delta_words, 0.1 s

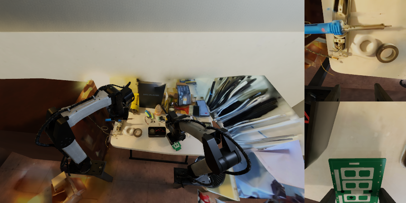R 164 805 307, 2 100 -4, 90 0 43, 55. L -171 680 387, 0 100 0, 100 0 2, 45. Camera 826, 2 79 62, 100 -2 0

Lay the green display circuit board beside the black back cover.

R left 3 down 6 away 11 tipaway 2 cw 2 tipleft 1 close 5 L right 0 tipaway 0 close 1
